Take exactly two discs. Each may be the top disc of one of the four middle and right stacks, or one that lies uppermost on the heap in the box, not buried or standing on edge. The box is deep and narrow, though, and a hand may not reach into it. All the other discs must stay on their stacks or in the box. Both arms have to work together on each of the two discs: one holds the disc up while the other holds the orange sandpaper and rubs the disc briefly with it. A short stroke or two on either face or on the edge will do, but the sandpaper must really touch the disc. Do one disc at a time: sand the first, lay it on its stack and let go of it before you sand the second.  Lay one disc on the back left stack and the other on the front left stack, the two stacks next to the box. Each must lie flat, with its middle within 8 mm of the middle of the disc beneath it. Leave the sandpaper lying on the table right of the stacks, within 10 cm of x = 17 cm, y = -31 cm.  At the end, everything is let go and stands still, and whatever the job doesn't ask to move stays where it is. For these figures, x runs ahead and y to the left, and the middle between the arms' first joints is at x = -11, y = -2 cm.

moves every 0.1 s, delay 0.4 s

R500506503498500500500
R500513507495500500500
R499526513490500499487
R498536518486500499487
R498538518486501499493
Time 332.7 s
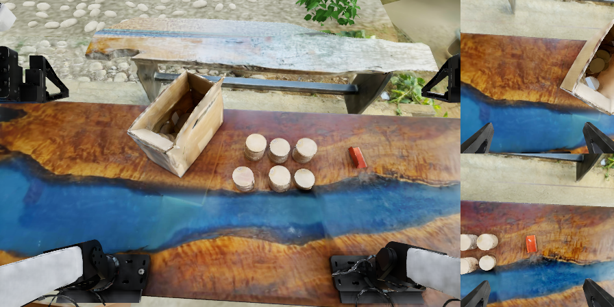C562 R594569319502588548600498499095 L419571317503590544600497500094

R498539516486502498489
R498539514486502497489
R497541514485502497494
R498530509489502498500
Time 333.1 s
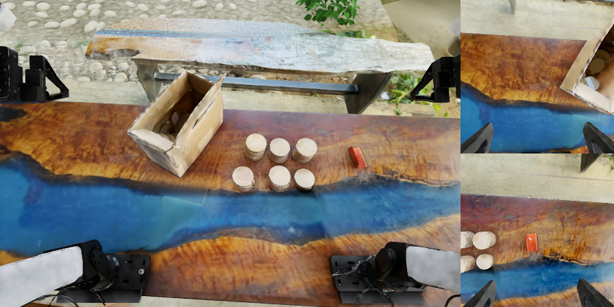C562 R593577324501592538600498501083 L419571317503590544600497500094

R498531506489502497488
R496532505488501496488
R495540506485500496494
R496533503487501497500
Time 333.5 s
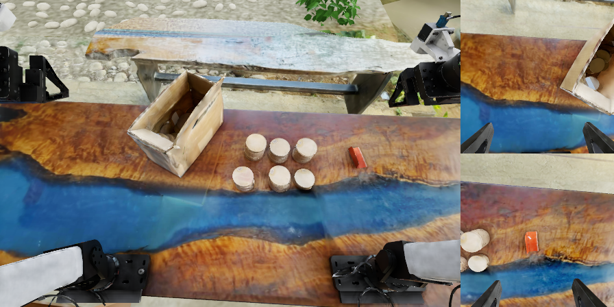C562 R592590329503597524600497502072 L419571317503590544600497500094

R497534500487501496489
R496534498487501494489
R494541498485500494494
R496534497487500495500
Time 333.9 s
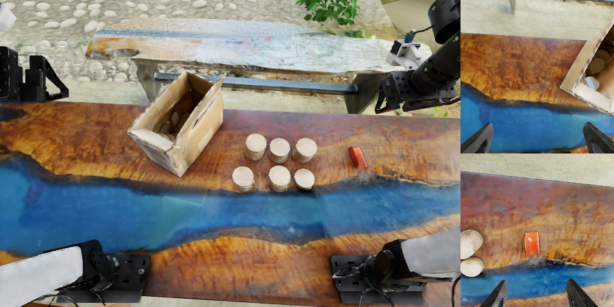C562 R591600333505599512600494503061 L419571317503590544600497500094

R497530495488500495490
R498524494490500494490
R497525493490500494494
R497525492489500495500
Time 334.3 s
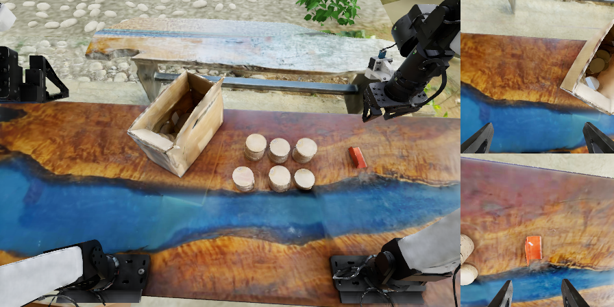C562 R589611335509600500599491505050 L419571317503590544600497500094

R499520492490501496500
R500516492492501496500
R500509493494501497500
R500508492494500497500
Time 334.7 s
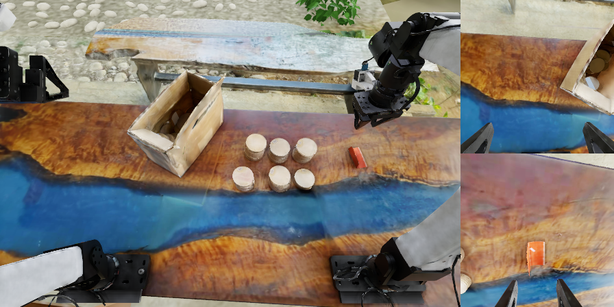C562 R587619335513599493599487507041 L419571317503590544600497500094

R500509492493500497500
R499511491493500497500
R499512491492500497500
R499510492493500497500
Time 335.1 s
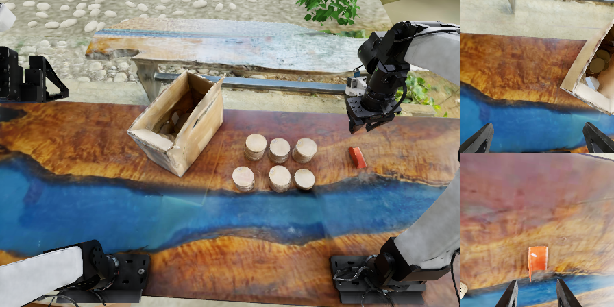C562 R587624335515598488599486508040 L419571317503590544600497500094

R500508491494500497500
R500505492495500497500
R501502492495500498500
R501502491495501498500
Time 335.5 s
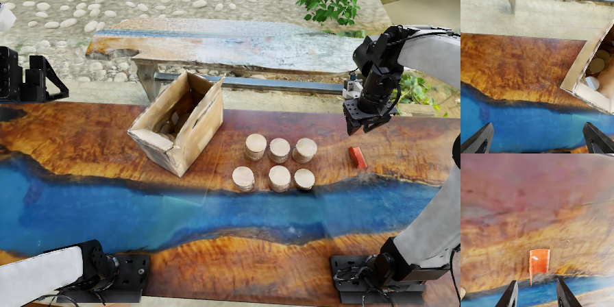C562 R586627335516598485598485509040 L419571317503590544600497500094

R501502491495501498500
R501502491495501498500
R501502491495500498500
R501502491495500498500
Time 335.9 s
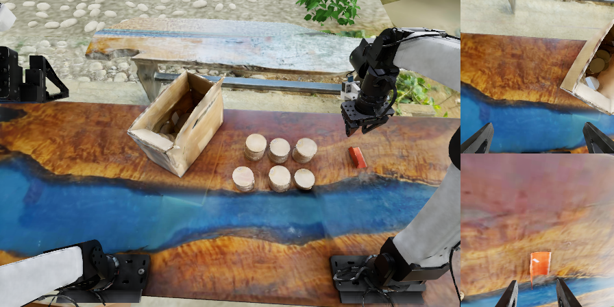C562 R586628335517597485598484509040 L419571317503590544600497500094

R501501491495500498500
R500501491495500499500
R500501491495500499500
R500501491495500499500
R500501491495500499500
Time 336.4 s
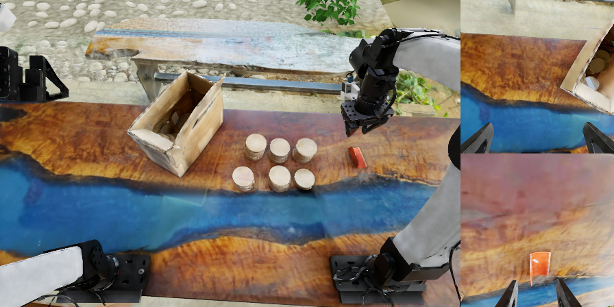C562 R586628335518597485598484509040 L419571317503590544600497500094

R500506488493501499500
R500511486491501499500
R500516484489501499500
R500517483489501498500
R500517483489501498500
R501515483490501499500
R501511486491501499500
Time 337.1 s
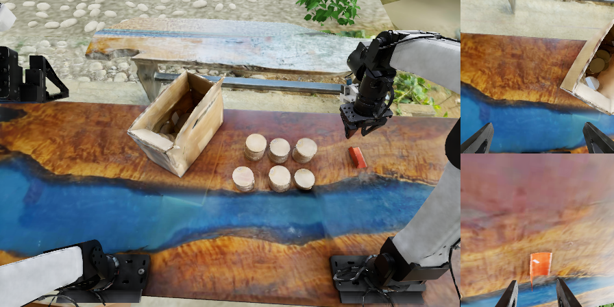C562 R586630334518597481598484509040 L419571317503590544600497500094

R501508487492501499500
R501507488493501499500
R501507487493501499500
R501507487492501499500
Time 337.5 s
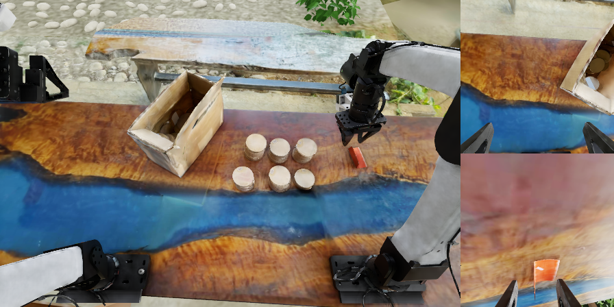C562 R586635331519595474598484510040 L419571317503590544600497500094

R501506488493501499500
R501503489494501499500
R501499493496501500500
R501498495498500500500
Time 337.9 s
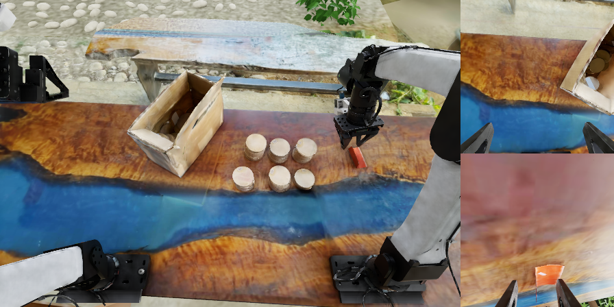C562 R586638330519594470598484510040 L419571317503590544600497500094

R501498495
R501498495
R501498495
R501498495
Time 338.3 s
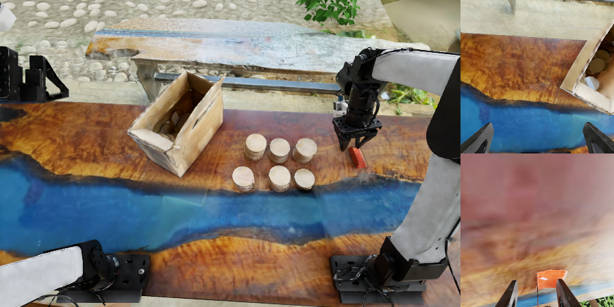C562 R586639330519593468598483510040 L419571317503590544600497500094

R501498495
R501498495
R501499496
R501499497
R501499498
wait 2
R500499499500500500460
R500499499500500500460
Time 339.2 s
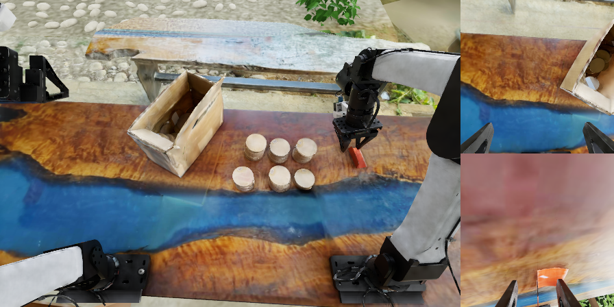C562 R586639329519593467598484510040 L419571317503590544600497500094

R500499499500500500484
hold
hold
hold
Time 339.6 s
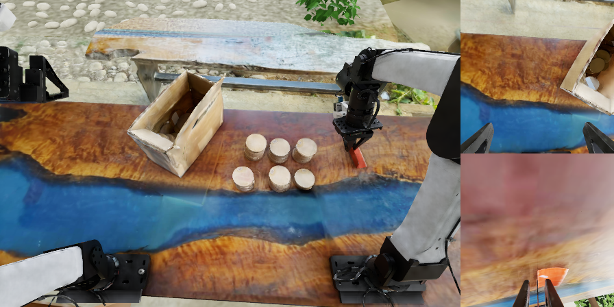C562 R586639329519593467598484510010 L419571317503590544600497500094

R500493500
R500488500
R500473500
R500459503
R500459506
R495456500507504501500 L505501497501502499500
R490457492510507501500 L511503494501503499500
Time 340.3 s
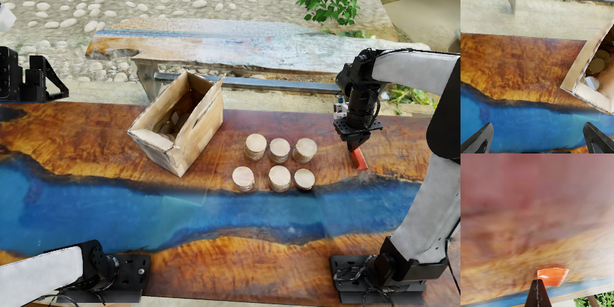C562 R586638327519591464598484510002 L419571317503590544600497500094

R488461491511509501500 L513503492501504498500
R481471488509512502500 L524503488504507497487
R476483486506515504500 L532504484506510496487
R473492484503517505500 L540505481506512494492
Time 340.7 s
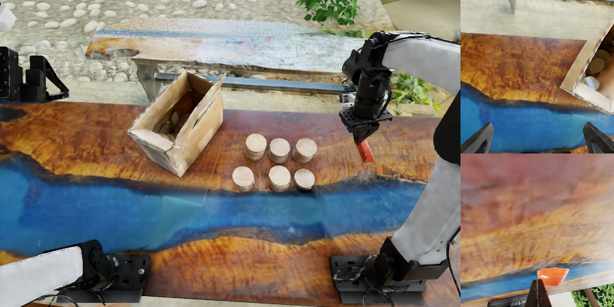C562 R586626328518593469598483508002 L419572317503590543600497500094

R473493484502519505500 L541503481507512493488
R473491486503519505500 L541503483508512493489
R472491486503519505500 L542506483507512492494
R478492490503515504500 L532503490506508493500
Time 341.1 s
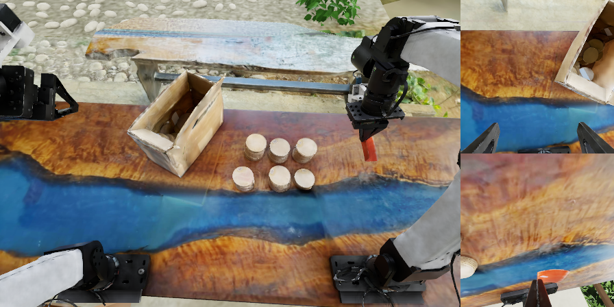C562 R582619324515595474599483497002 L426574311507590543600496492082

R478493489502515504500 L531502490506508493489
R477493488502516504500 L534503490506508493489
R474493486501518505500 L540506485506510492494
R478492490502515504500 L529502489506506493500
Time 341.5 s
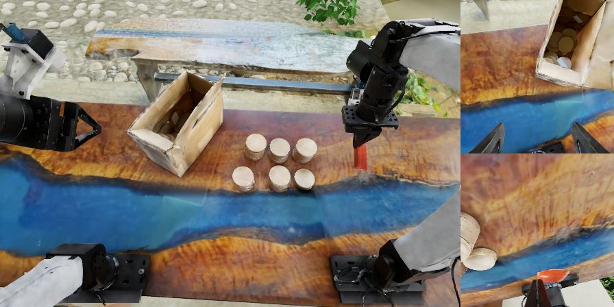C562 R576618319508596473597486482002 L438577303518587546597492477071

R478492490501515504500 L527501491506505494489
R477493489500516504500 L530502491506505494489
R474493486500517505500 L538506487506508494494
R479493489500514504500 L528503493506504494500
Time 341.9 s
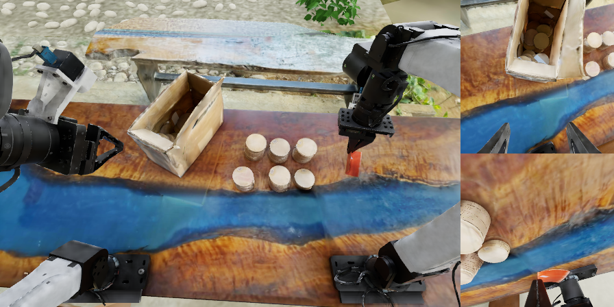C562 R571616315503596472594488469001 L449580297529584545592487463060

R478492489500515504500 L527501496506503493491
R477492489499516504500 L530501497507503493491
R474492485498518504500 L539504492507507492495
R479493489499515504500 L531502496506504493500
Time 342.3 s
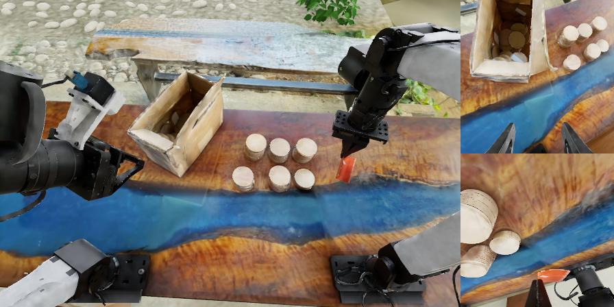C562 R565615310496596471589490455001 L461583289540581542585485450050

R479493488498515504500 L531500499507503492493
R477493488498516504500 L535500500508505491493
R474492485497517503500 L543504496508508490500
R478493489498514503500 L534501499507505491500
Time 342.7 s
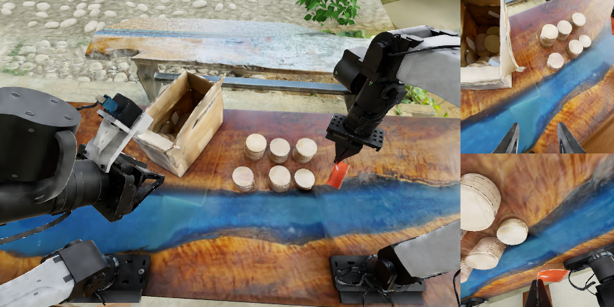C562 R560614307492595471583491445001 L469586285546579541579483441041

R478492490497515503500 L536499502507506490500
R478493488496517502500 L541499504507507490500
R475492485495518502500 L548504501507510490500
R479493488496515502500 L540501501506508491500
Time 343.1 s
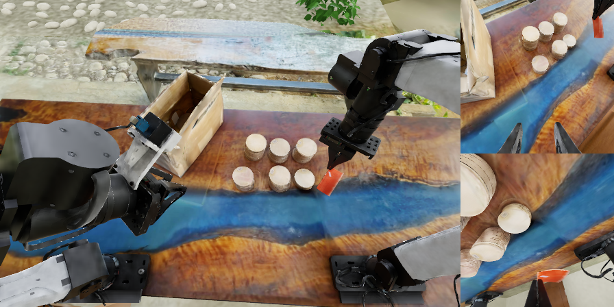C562 R555612302487594469576490435001 L478589281554575538572483433035

R478492489496516502500 L541500502507510490495
R477493488496517502500 L544498503508512489495
R474492485496518501500 L550501502508515488500
R478493490498515502500 L542499500506513490500
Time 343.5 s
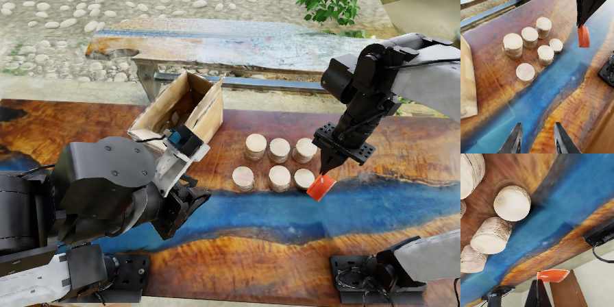C562 R550611298482593467566487426001 L489593281560572536566482427035

R479493493500515502500 L540497499506512489500
R481495495500514503500 L538493499506512488500
R481495494501513503500 L537496498506512489500
R482495496501511503500 L533498498505511491500
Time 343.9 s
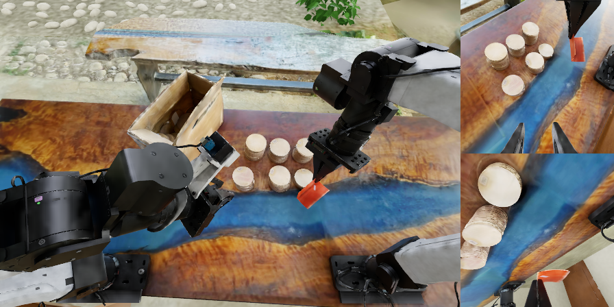C562 R545610293479592465556482419001 L499598282565569533558483421030

R483495498501510503500 L529495498505510491500
R485496499501509503500 L525493497504509492500
R487496500501507504500 L521494497504508493500
R488496500502506504500 L518494497503507493500
